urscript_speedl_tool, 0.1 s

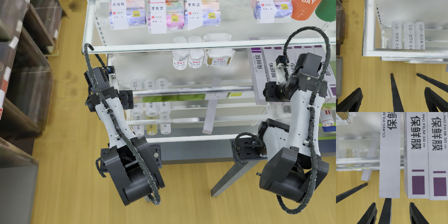R 364 765 453, -2 88 47, 100 1 2, 47. L -183 805 445, 0 86 51, 100 -4 8, 88. Camera 1132, 0 90 44, 100 0 0

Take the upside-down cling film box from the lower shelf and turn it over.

speedl(in_tool([-0.002, -0.005, -0.002, 0.01, -0.01, -0.02]), a=5) # right
rq_move(125) # right
speedl(in_tool([-0.026, 0.108, 0.018, -0.13, -0.06, 0.17]), a=5) # left
rq_move(17) # left
